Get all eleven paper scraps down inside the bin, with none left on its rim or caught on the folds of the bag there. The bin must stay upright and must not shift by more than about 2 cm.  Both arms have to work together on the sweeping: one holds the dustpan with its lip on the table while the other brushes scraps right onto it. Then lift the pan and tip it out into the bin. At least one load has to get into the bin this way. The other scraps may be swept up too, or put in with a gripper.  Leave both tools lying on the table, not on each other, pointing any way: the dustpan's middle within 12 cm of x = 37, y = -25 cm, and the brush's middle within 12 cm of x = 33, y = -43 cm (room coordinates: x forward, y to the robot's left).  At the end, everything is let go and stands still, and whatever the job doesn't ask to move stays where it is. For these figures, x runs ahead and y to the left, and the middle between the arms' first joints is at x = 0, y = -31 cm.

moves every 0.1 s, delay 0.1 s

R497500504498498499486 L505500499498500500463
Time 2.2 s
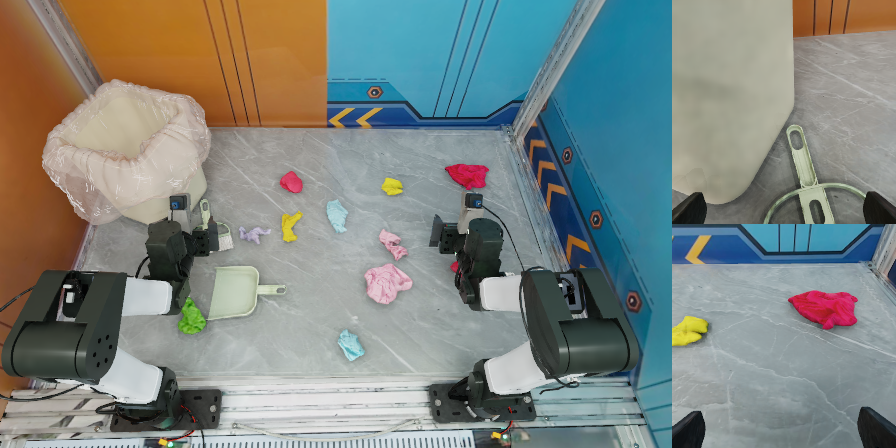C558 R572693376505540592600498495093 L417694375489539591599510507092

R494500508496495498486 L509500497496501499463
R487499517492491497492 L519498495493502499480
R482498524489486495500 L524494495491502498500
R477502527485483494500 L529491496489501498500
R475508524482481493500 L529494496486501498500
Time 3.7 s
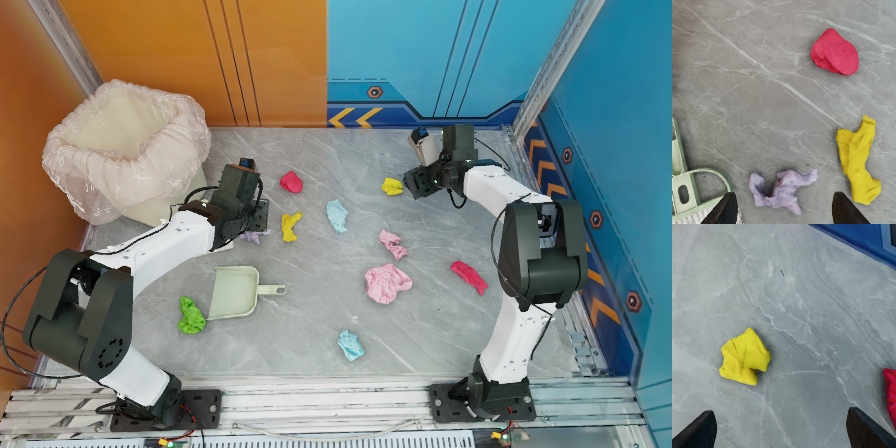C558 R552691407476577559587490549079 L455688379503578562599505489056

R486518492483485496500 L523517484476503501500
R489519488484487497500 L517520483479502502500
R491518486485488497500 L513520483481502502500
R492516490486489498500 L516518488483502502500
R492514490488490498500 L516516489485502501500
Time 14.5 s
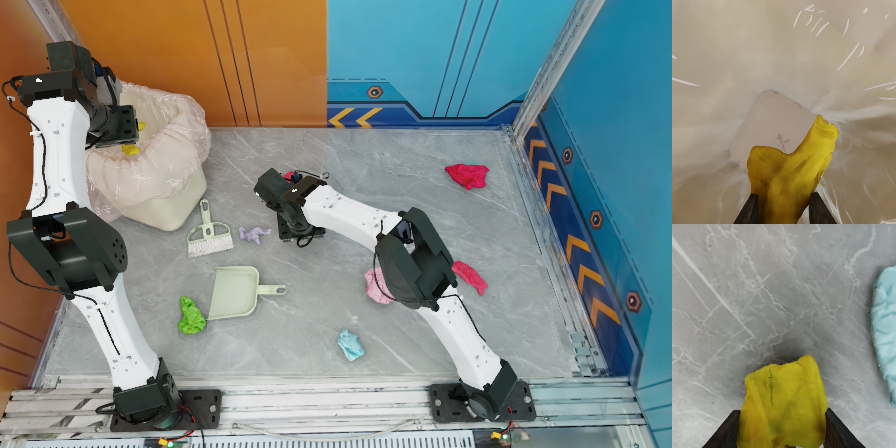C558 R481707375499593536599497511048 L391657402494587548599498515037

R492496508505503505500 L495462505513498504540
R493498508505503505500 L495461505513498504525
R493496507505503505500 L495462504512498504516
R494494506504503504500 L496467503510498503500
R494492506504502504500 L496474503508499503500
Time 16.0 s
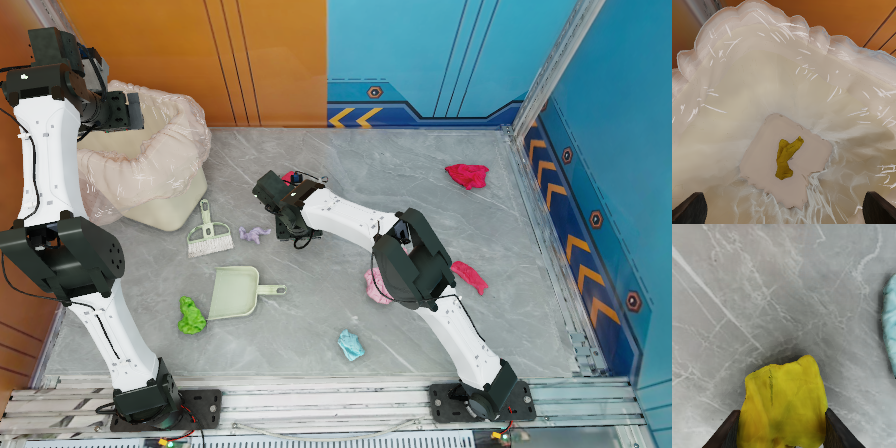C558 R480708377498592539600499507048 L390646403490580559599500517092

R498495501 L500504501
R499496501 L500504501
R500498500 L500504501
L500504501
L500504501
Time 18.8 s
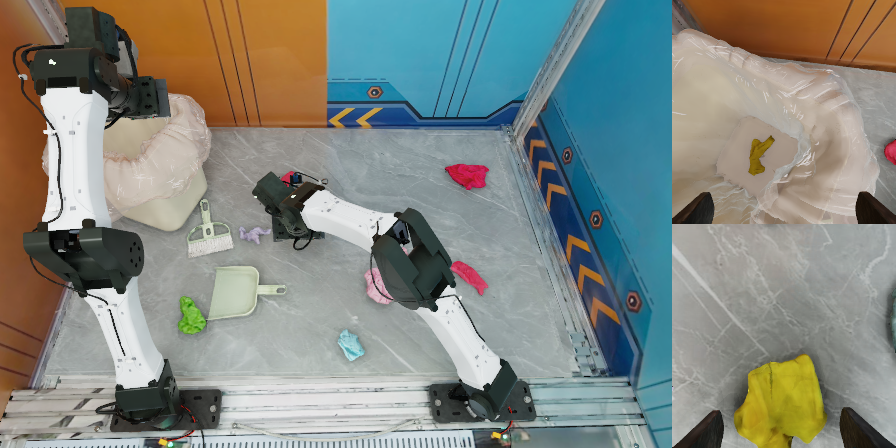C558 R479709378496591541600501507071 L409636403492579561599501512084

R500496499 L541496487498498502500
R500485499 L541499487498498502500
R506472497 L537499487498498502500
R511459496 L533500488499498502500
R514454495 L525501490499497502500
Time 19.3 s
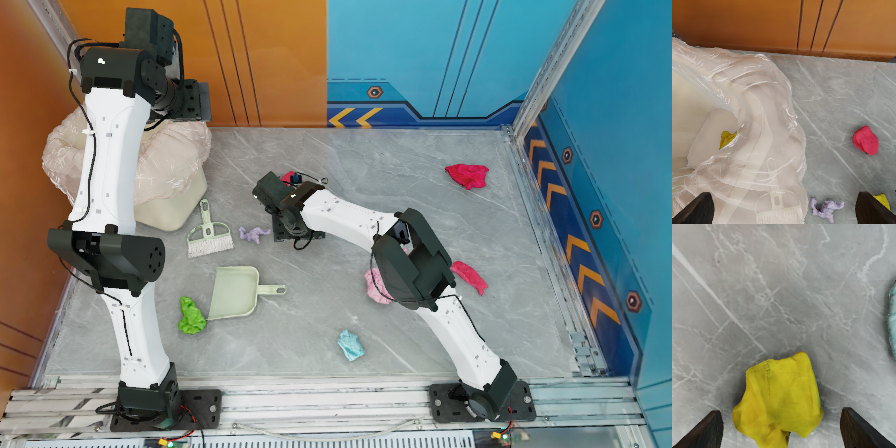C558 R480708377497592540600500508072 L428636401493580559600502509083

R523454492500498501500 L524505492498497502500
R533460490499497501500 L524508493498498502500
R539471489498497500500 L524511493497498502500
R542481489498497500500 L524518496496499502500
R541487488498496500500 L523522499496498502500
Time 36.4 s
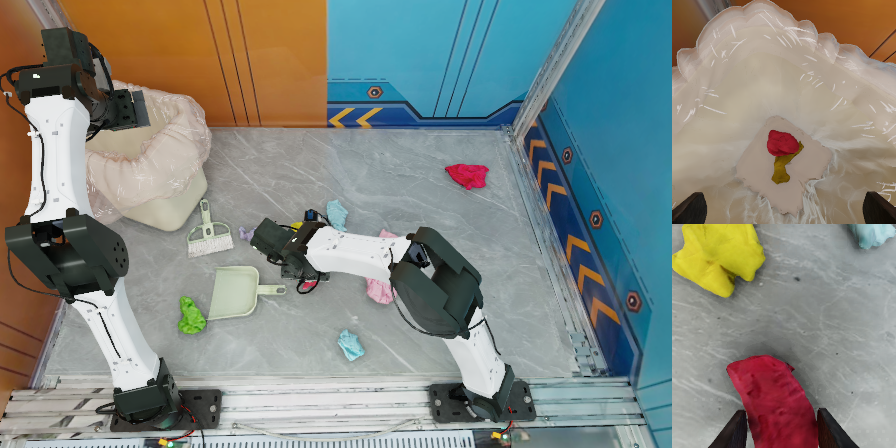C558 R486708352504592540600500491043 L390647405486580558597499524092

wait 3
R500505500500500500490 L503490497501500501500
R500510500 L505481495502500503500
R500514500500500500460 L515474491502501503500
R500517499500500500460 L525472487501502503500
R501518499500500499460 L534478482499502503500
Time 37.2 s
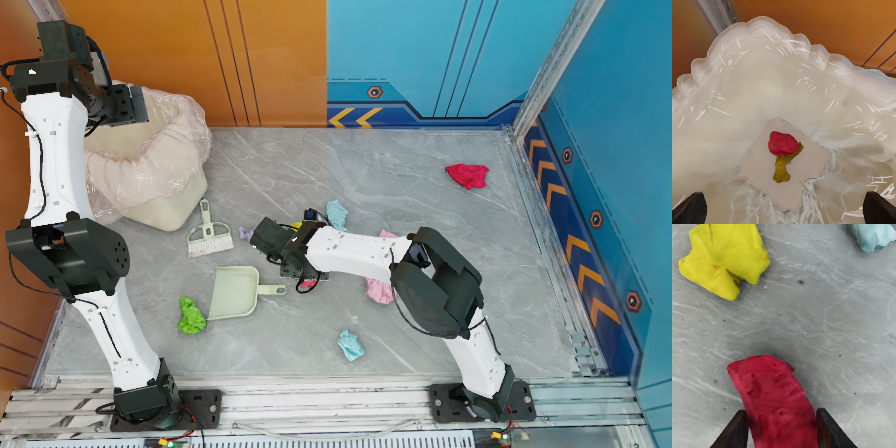C558 R485708352503591540600501491042 L392642404485579559597501524092

R502518498 L538482479498501502500
R502516499499500499526 L538485476498500502482
R504515498499500498526 L536484474499499501482
R504515498499500498524 L535485473500499501489
R504514497 L535489474500498501500
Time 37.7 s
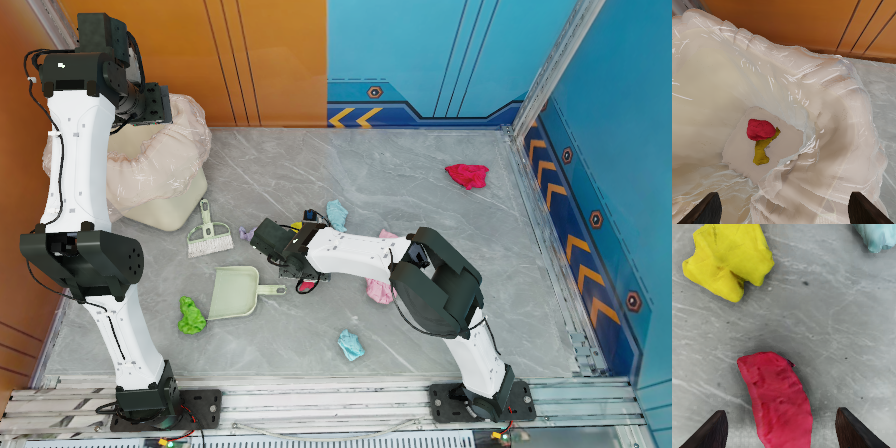C558 R485708353502591541600502491066 L409638399486580558598505517075

R504503497 L535494475499498501500
R504492497 L535498477499498500500
R509479501498499498500 L530501479499498500500
R513466506499498499500 L525502481499498500500
R515460509500496499500 L521500483
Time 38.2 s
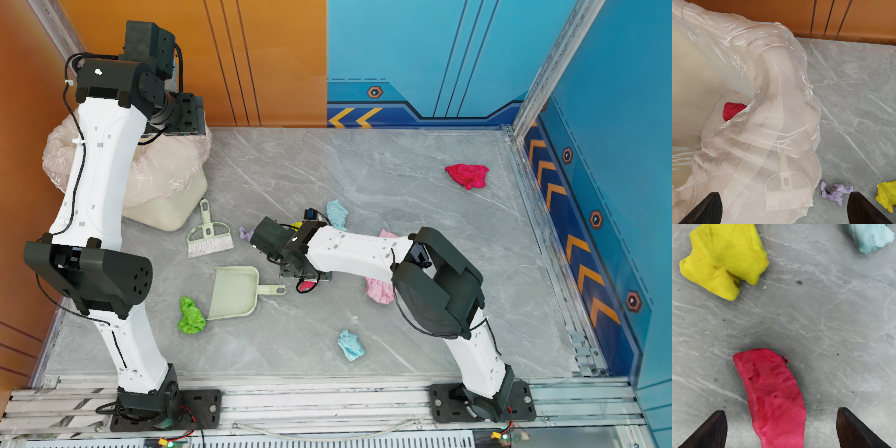C558 R486707352503592540600501491067 L424638393487582556599507513074

R525468515499494499500 L519501485500497500500
R532480519498492497500 L519504485500497500500
R536490521496490497500 L519505486500498499500
R537499521496488496526 L519508487
R536504520496487497526 L518508490501498499500
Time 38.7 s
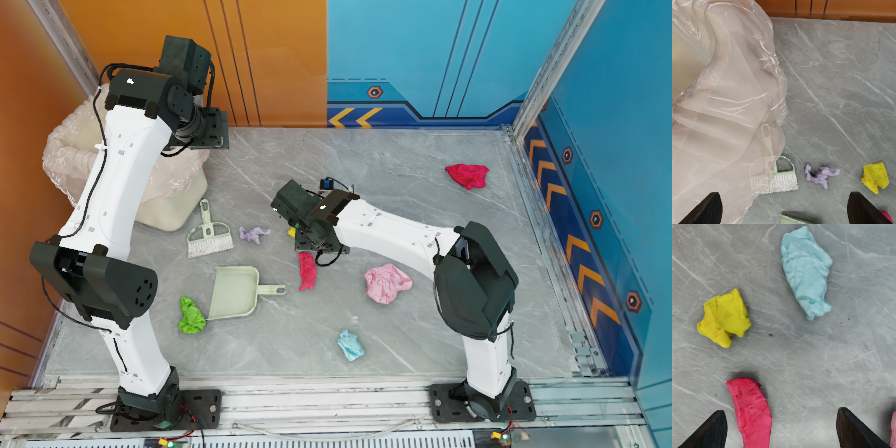C558 R496690361500590543600503495073 L436642387488584552599508511074

R533505520496486498514 L518508491502498499500
R530503522498485499500 L517509492502498498500
R529502524499485501500 L516511492502498498500
R528503524499484501500 L516511493502498498500
R528504525499484501500 L516512494503498498500
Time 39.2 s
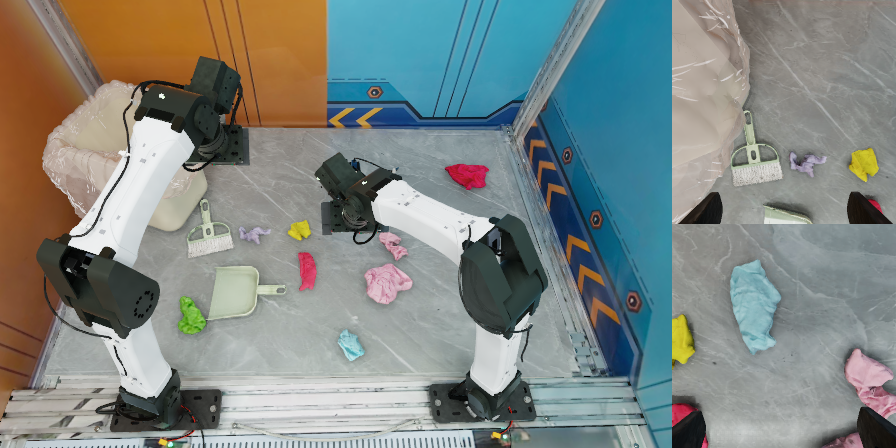C558 R512689371498591540600500505092 L444650384489586549599508509074

R527505525500484502500 L516513494503499498500
R527505524500484502500 L515513494502499498500
R527504524501484502500 L514513494502499498500
R527503525501484502500 L514513495503498498500
R526503526502484503500 L514515494502498498500
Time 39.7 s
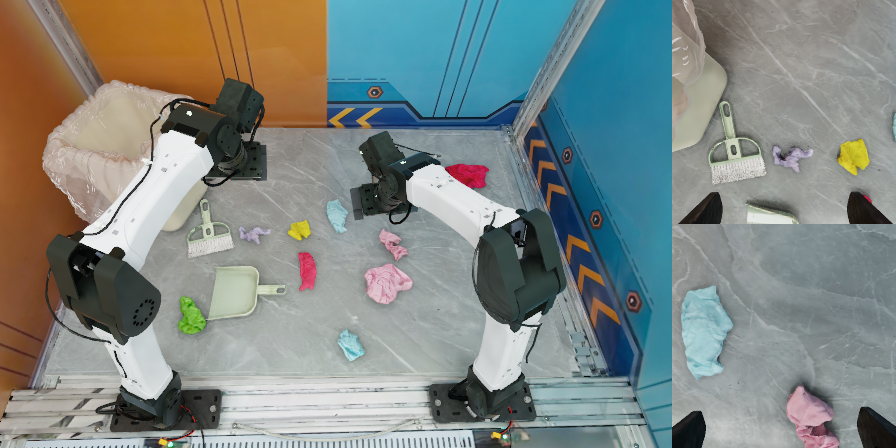C558 R527689381493592539599500517092 L452659381491588547600507506074

R527503527502484503500 L514515494502499498500
R526502529502483503500 L514515495502499497500
R525503531503483503500 L514516494502499497500
R525509530502483503500 L514516494502499497500
R526515527500483502500 L515517494502499497500
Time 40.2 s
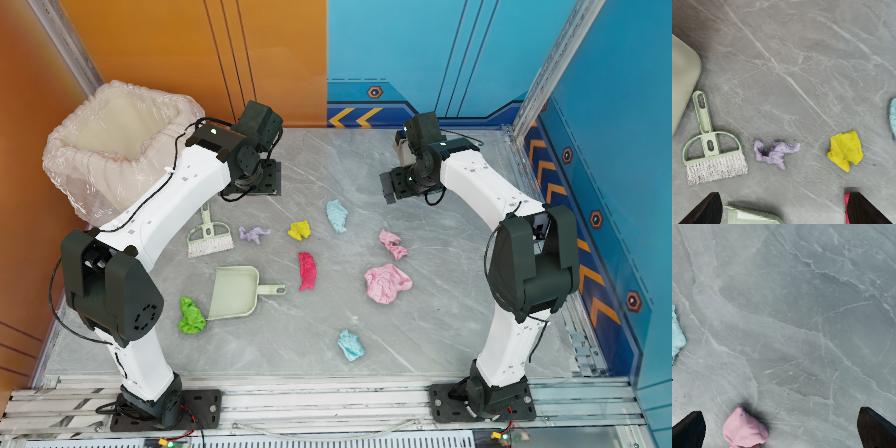C558 R542685391488590541596500528092 L458668379492589545600507504074

R526516527499484502500 L515517494501499497500
R527515527500484503500 L515518494501499497500
R528515525500483503500 L515520494501499497500
R528517522499483503500 L515523494500499497500
R528519522499483503500 L515525494499499498500
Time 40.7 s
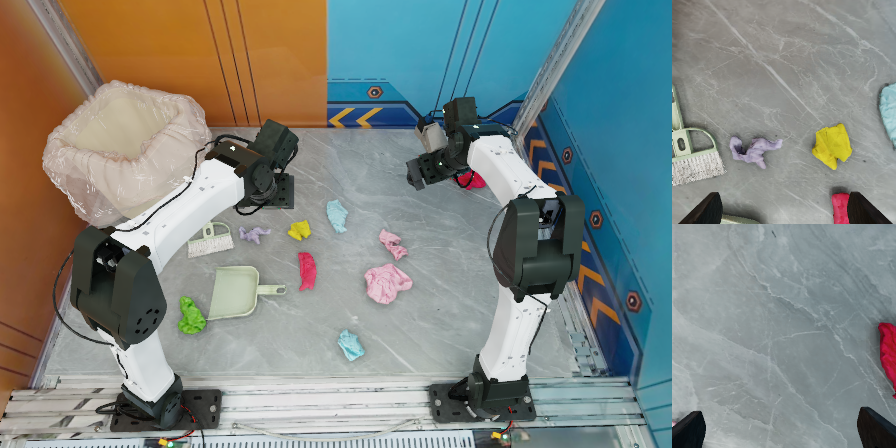C558 R557685402482589542592499540092 L464676376495589545600505502074

R528520521499483504500 L516526494499500498500
R527521519499484504500 L516530494498500498500
R528524519499484504500 L516535493497500498500
R528526518499484505500 L516536493496500498500
R526527518499484505500 L516535492496500498500
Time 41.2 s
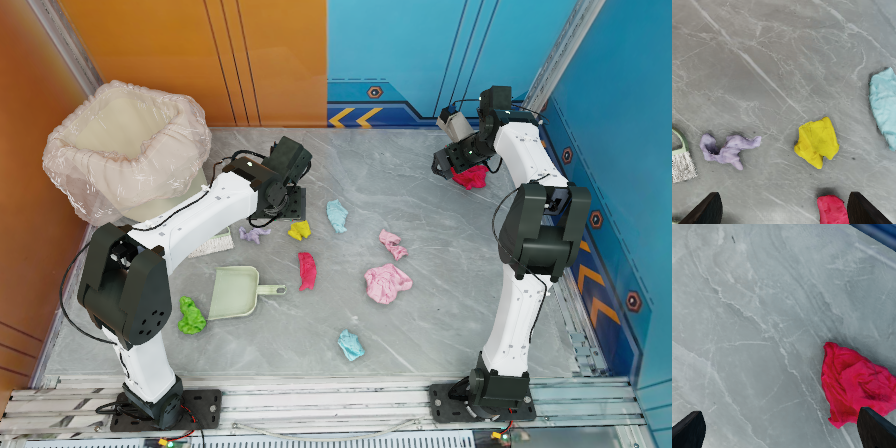C558 R572686412477587543586497551092 L470683375497589545600503500074

R523531514499485505500 L516533492497500498500
R518532510499486505500 L514531492497500498500
R512531507499487506500 L512528492497500498500
R508529506499489506500 L509525494497499498500
R505527505499491506500 L507522494497499499500
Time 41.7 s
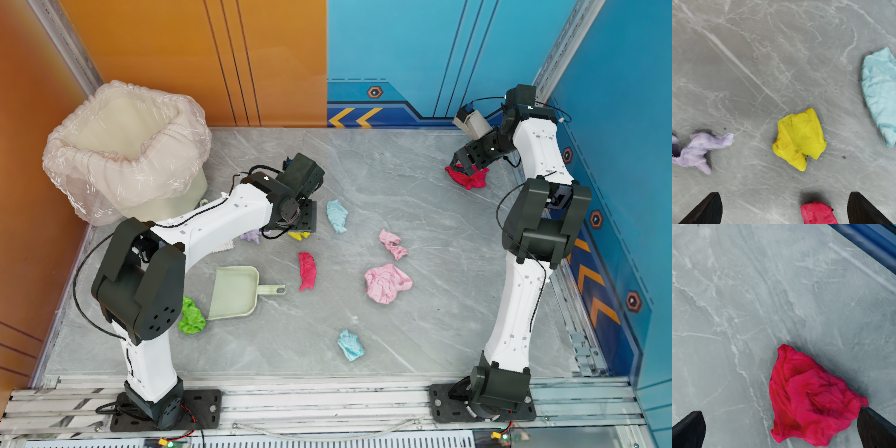C558 R584691419472586542579496561092 L476692373499590543600501498074

R500524502498493506500 L504518494497499499500
R499524501498494506500 L504518493497499499500
R499524501498494506500 L504519492497499500500
R500525502498494506500 L504520492496499500500
R502527502497495506500 L504521491496500500500
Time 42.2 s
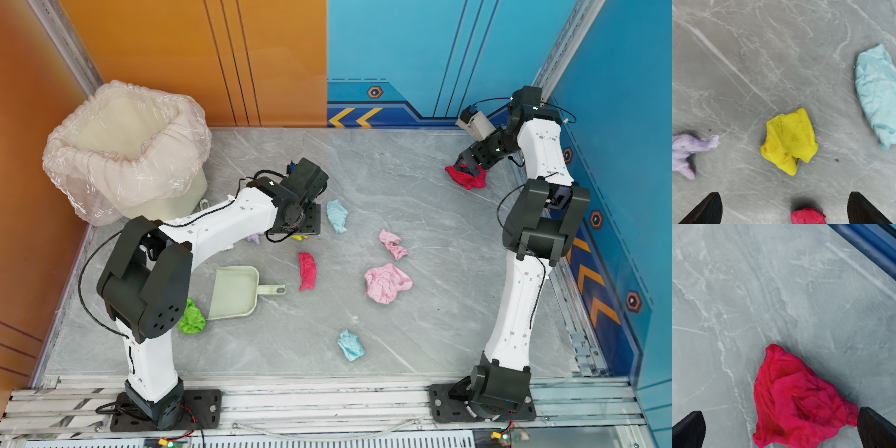C558 R587692421470586542576495565092 L478695373501590544600500498074

R502527501497495506500 L503521491496500500500
R501527500497496506500 L503521491496500500500
R498525499497496506500 L502518492496499500500
R496523499497496506500 L501516493496499500500
R495521499498496506500 L499514493497499500500
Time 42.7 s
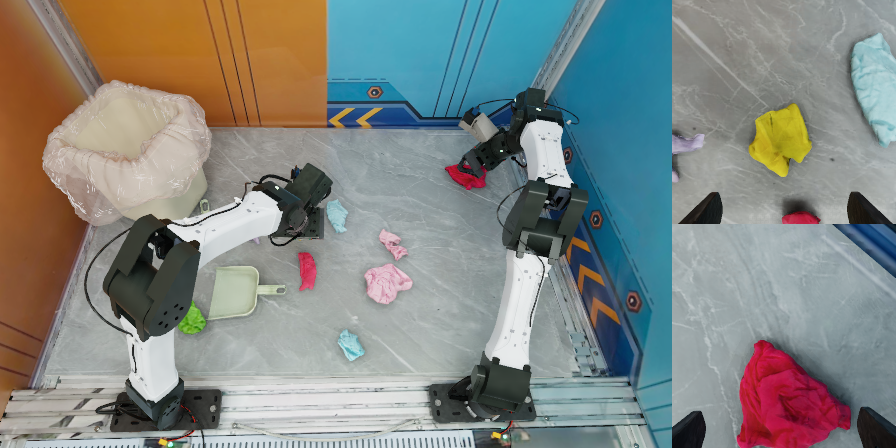C558 R590695422469586541575495566092 L480697372502590543600500497074

R495521499498497506500 L499513493497499500500
R495521498497497506500 L498513493497499501500
R495521498497498506500 L498512493497499501500
R496520498497498505500 L498511494497499501500
R497513499498499503500 L499508495
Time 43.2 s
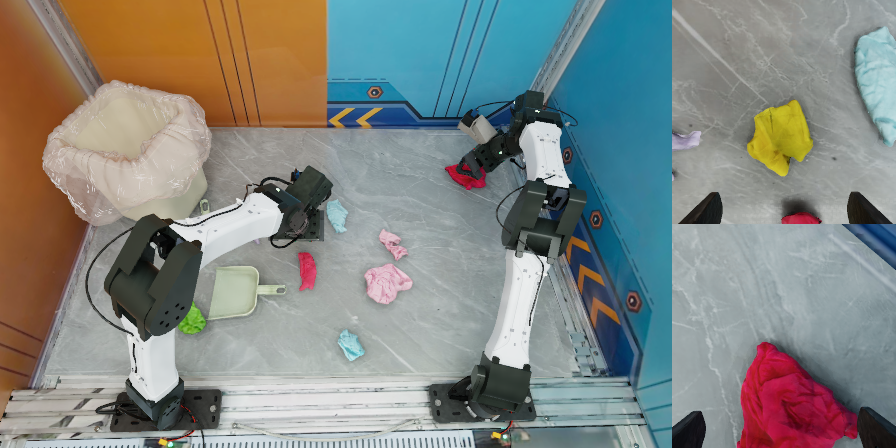C558 R589698422466585540574498567092 L480699371501591542600500498074

R498506499 L500504498
hold
hold
hold
R501498502
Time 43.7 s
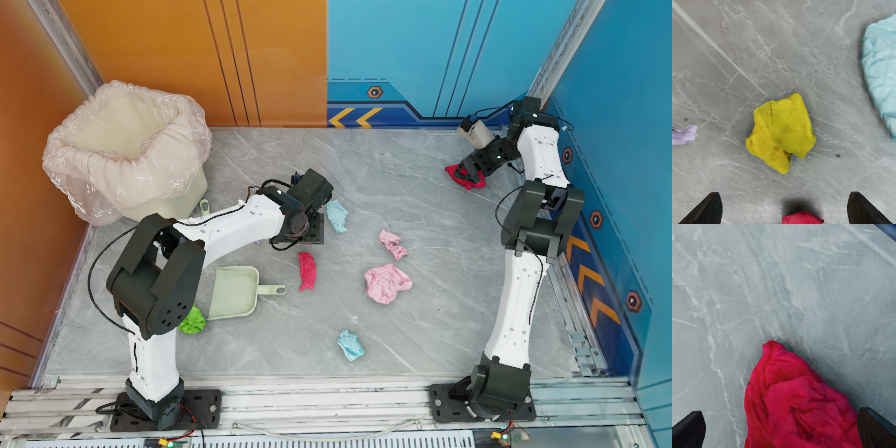C558 R588700421463585538573501568092 L480701370501591540600500499074

R501498501
R501498501
R501498501
R500498501
R501498501
R500498501
R497505504 L499500506500498500505
R494511508 L498501512500496500505
R492520510 L498508518500494500500
R492528511 L498512521501493499500
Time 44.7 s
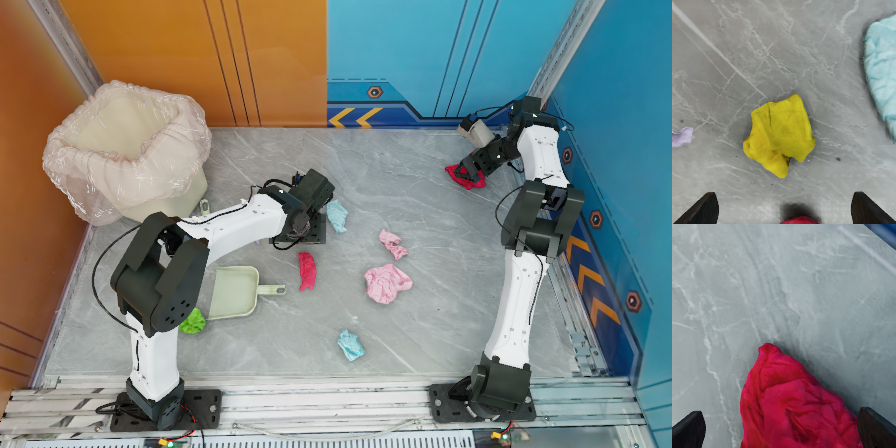C558 R588701422464585539573500568092 L480702371500592540600500499078

R492525508 L495509517501493499500
R493521506 L495509514502494499500
R495516504 L498506512503496499500
R496515502 L500507512503497498500
R496518501 L498508511503497499500
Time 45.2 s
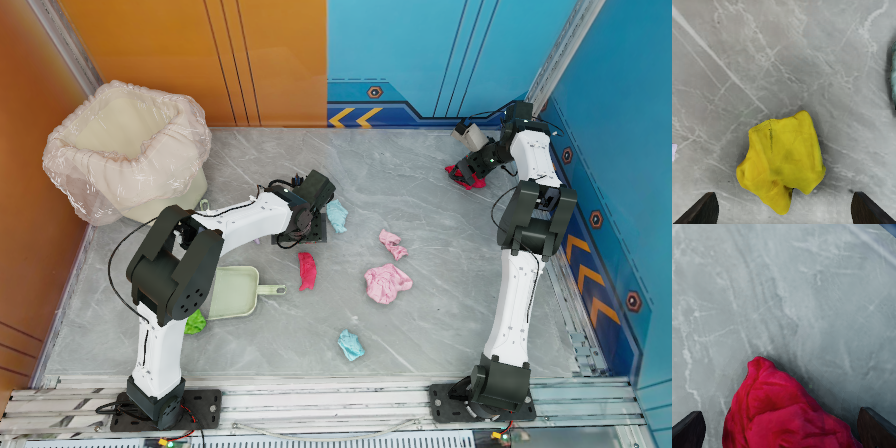C558 R587706425464584540573499569092 L480708374498593538600501504078

R495518499 L497508509503498499500
R496516500 L496507508503498500500
R495516499 L495508506
R495516499 L495510505
R495515498 L494509504
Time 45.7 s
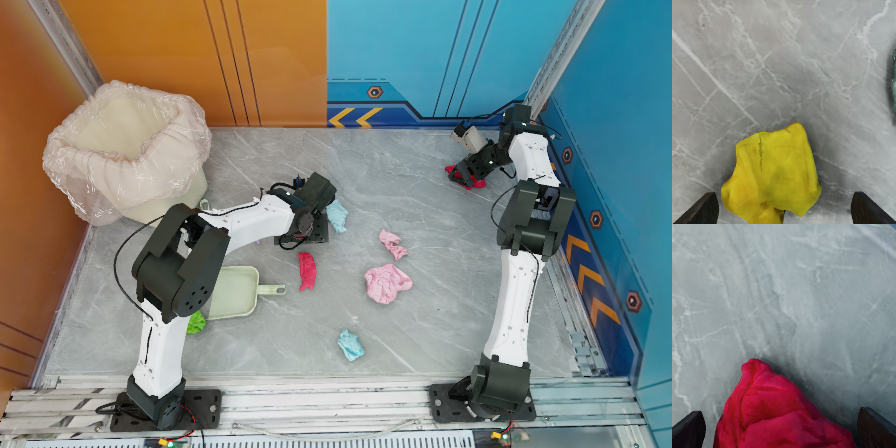C558 R587709425464584541573499568092 L481711376499592539600499505078

R495514498 L494506504
R495512498 L494503504
R495512498497501500495 L493503503501498501495
R495512498497501500495 L493504503501498501495
R495512498497501500494 L493504502500498501494
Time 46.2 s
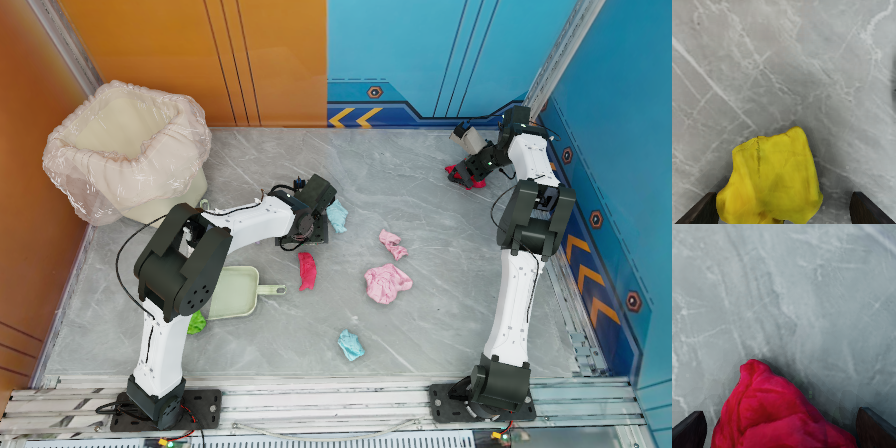C558 R587709426464584541573498568089 L481712376499592540600499505075

R496511498497501500494 L495504501500499500494
R498508498498501500494 L495504500499499500494
R500505499499501500494 L497504499499499500494
R502501499500501500494 L497504498498500500494
R502501499500500499494 L498504497498500500494
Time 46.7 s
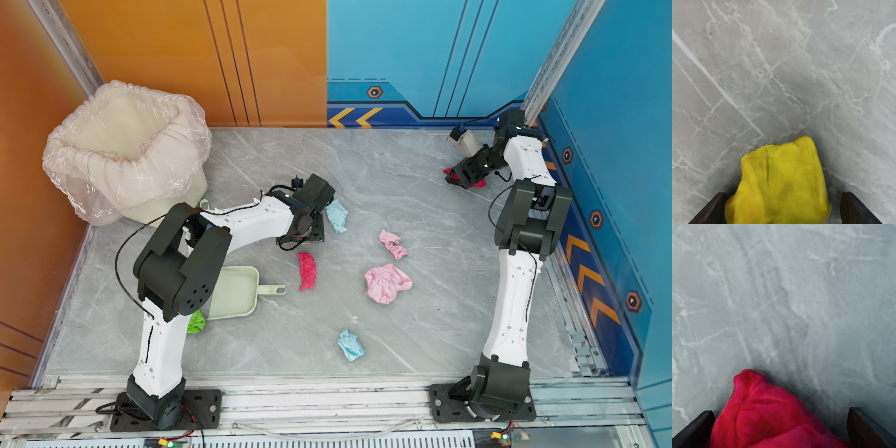C558 R586712425463584539573501568079 L480712377498591542600500506065

R502501499500500499494 L499504497498500500494
R503501498499500499494 L500504497498500500494
R503501498499500499494 L501504496498501500494
R503501498499500498494 L501503496498501500494
R502501498499500498494 L502503496498501500494
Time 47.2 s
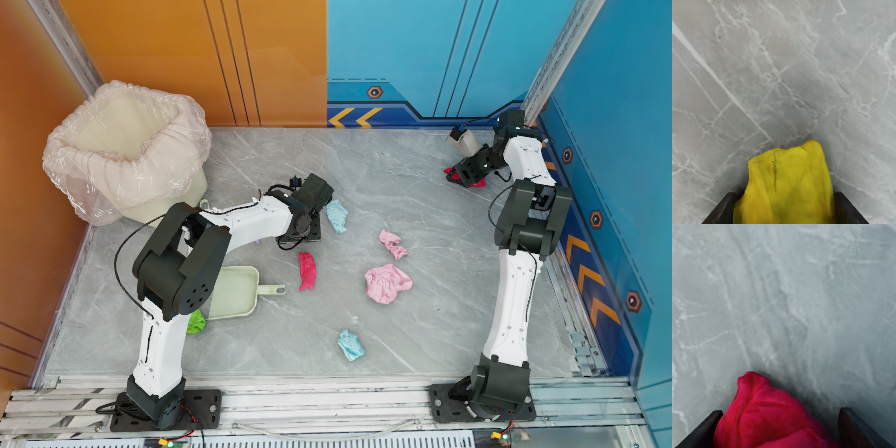C558 R585712426463584540573501568068 L479712378497591542600500507054

R502501498499500499494 L502503496498501500494
R503501498499500499494 L502503496498501500494
R502501498499500499494 L502503496498501500494
R501501498499500499494 L502503496498501500494
R501501499499500499494 L502503496498501500495
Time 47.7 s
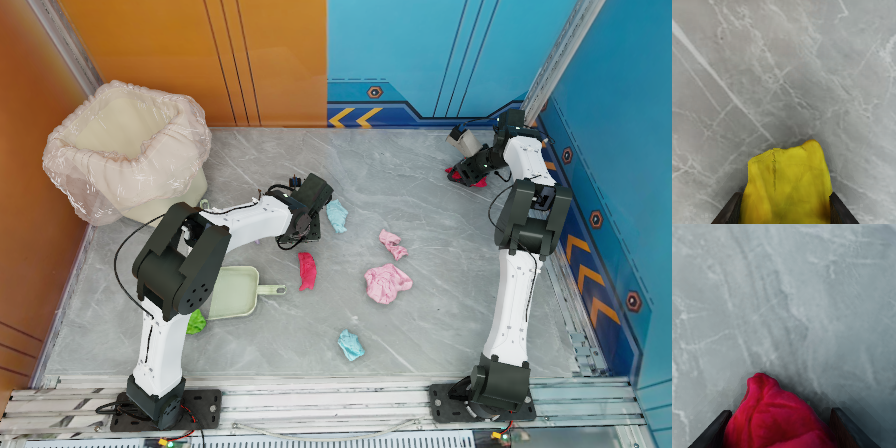C558 R585712425463584539573501568058 L479712378497591542600500508047

R501501499500500499494 L502503495498501500495
R500501499499500499495 L502503496498501500507
R500501499499500500495 L502503496
R500501499500500500507 L502503496
L502503496
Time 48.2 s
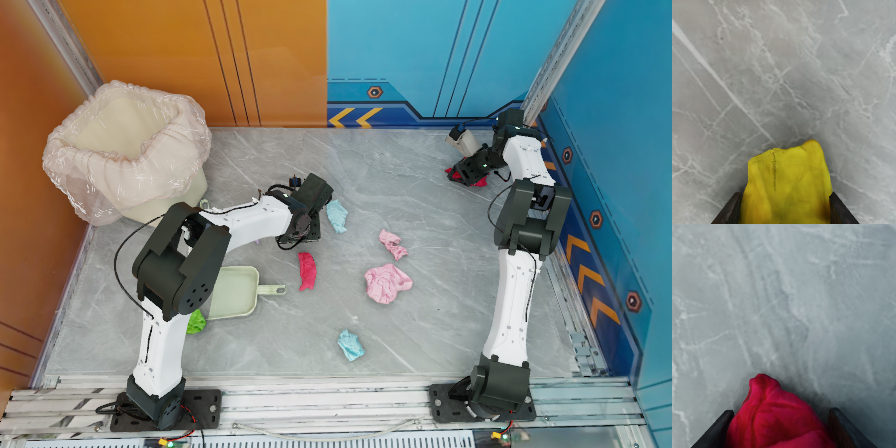C558 R585712425464584539573500568057 L479712378497591542600500508047

R501501498 L502503497
R500501498 L502502497
L501502498
R501501499 L501502498
R501501499 L501502498
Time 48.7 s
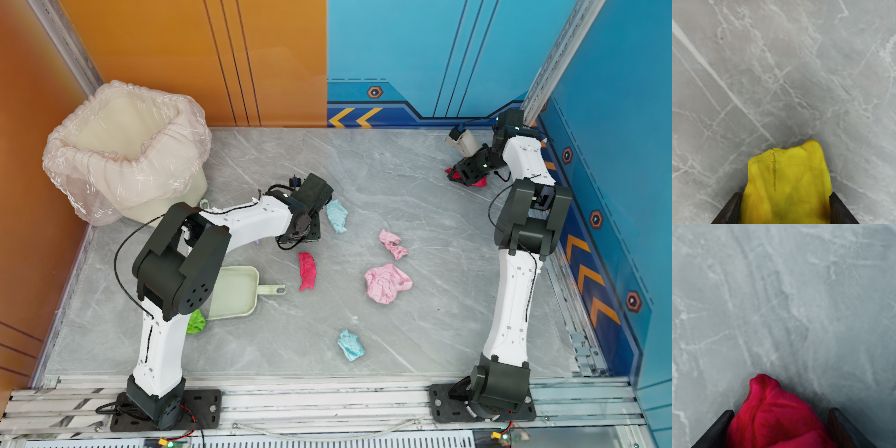C558 R585712425464584540573499568056 L479712378497591542600500508047

R501501499 L501502498
R501501499 L501502498
R500501499 L501502498
L501502498
L501502498
L501502498
R500494499 L501492498
R500488498 L501482498
R500475499 L496462499
R498462500 L491442502501499500500
R484451501501503501500 L482423510506498501500
R483458504503502501507 L484426515510497500500
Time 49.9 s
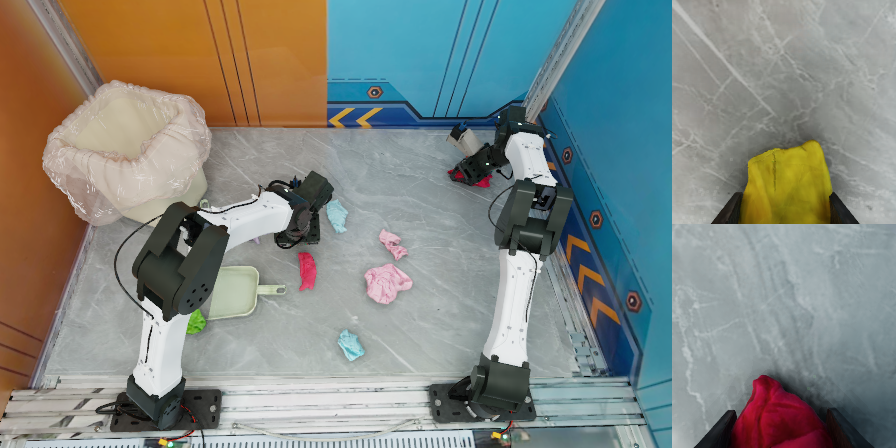C558 R586709423466587536574502567054 L478711374496594533600502506047

R470455503503504502500 L477415521513496499500
R472453507506503502507 L482431519513498500500
R465449508508504502500 L479432519513498501500
R462448508509506502507 L477431518514498501500
R459450508509508501500 L473425520515498501500
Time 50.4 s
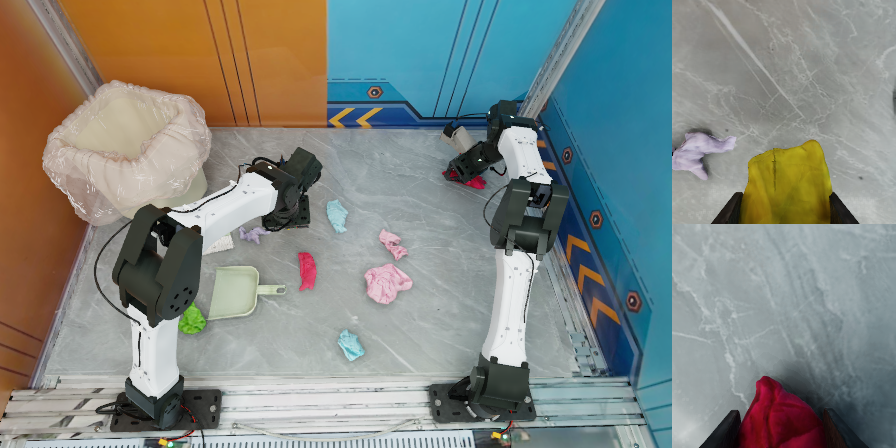C558 R579706419468590530577506564050 L472697376495594533599502510047

R468453514511506501507 L478431519515498501500
R478456519512504502500 L484440517515499501500
R477459517512506502507 L482440515515499502500
R471460513511508502500 L475435517515498502500
R473460513512506502507 L477435518516498502500
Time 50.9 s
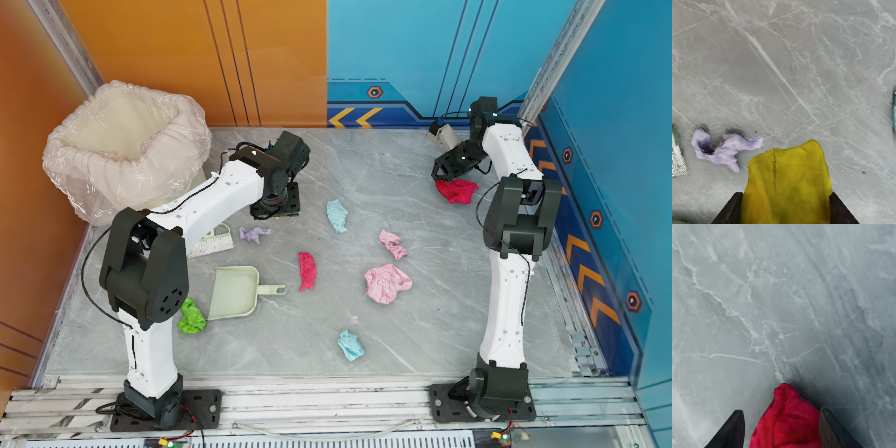C558 R570704417472591529581507559046 L467688378494594534599502511047

R500500500500500500500 L500500500500500500500
R500500500500500500507 L500500500500500500500
R504500501
R498494505503500501507 L498488507505499500500
R493490509505499502500 L498477510509499500500
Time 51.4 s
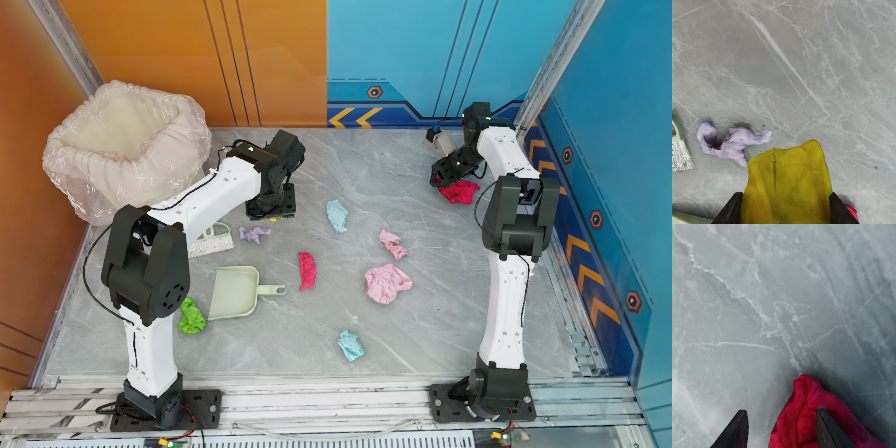C558 R570706413475594524583507556041 L465690377495596528599502511047

R491489510505499503507 L497476511509499500500
R490488510505499503500 L496476511509499501500
R490488510506499503507 L496476511509499501500
R492488510506499503500 L496477511509499501500
R493489510506499503507 L497477511509499500500
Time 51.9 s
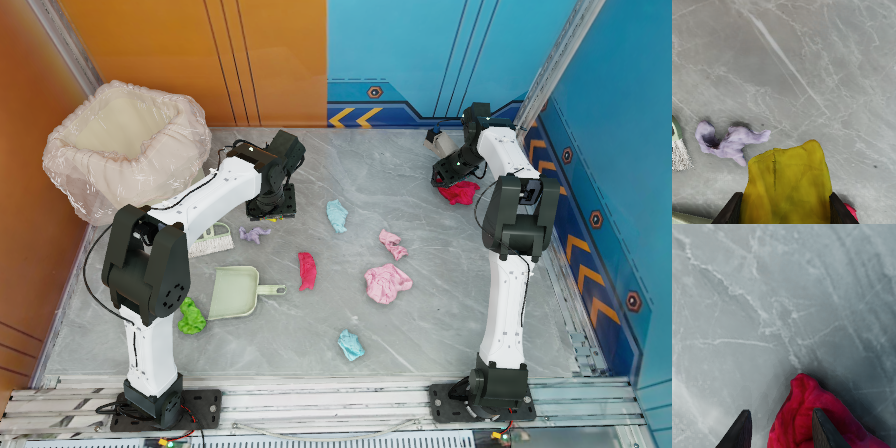C558 R570706413476594524583507556037 L465690377494596528599503511047

R493490508505499502500 L498479509508499500500
R494491506503499502507 L499483508506499499500
R496492504 L500491505504499499500
R499492503502500501507 L500500502
R501495501 L500504500
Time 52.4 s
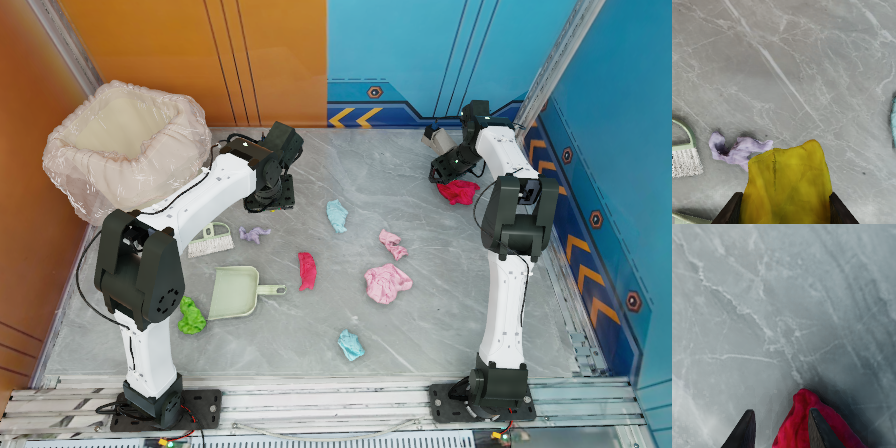C558 R568705415473592527582507557033 L465684379494593536599501512047

R501497500500501500507 L499504499
R502497500 L499505498
R502497500500501500507 L499505498
R502497500 L499504498
R501498500500500499507 L499504498
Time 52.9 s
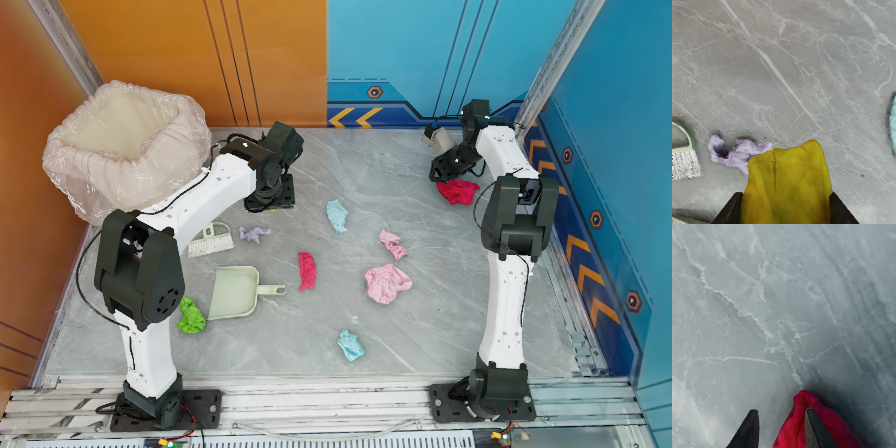C558 R568705415473592528582507557029 L465684380494593536599501512047

R501498499 L499503498
R501498499500500499507 L500503499
R501499499 L500502499
R501499499500500499507
hold
